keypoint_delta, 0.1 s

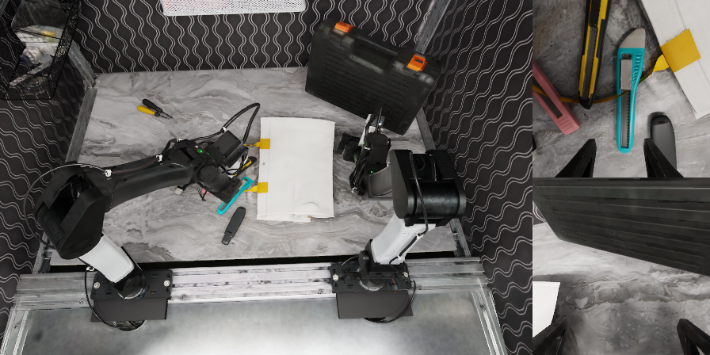R 271 820 565, 7 43 90, 98 16 -15, 95. L -117 811 394, 12 97 22, 84 2 -55, 45. Camera 885, -1 88 47, 100 1 0

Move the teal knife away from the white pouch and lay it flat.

R500500500 L504500507509498490506501500
